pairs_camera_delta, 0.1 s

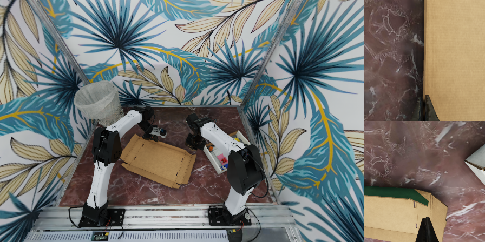R 62 160 775, -14 59 80, 92 38 -12, 0. L -163 126 863, 38 72 58, -34 69 -64, 3. Camera 798, 1 -62 -78

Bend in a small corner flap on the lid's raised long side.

R: position x=-5 y=-1 z=+6 rotation rx=+1.4 ry=-1.8 rz=+0.9 | L: position x=-1 y=+2 z=-3 rotation rx=+0.0 ry=-0.2 rz=+1.3 grip=-3
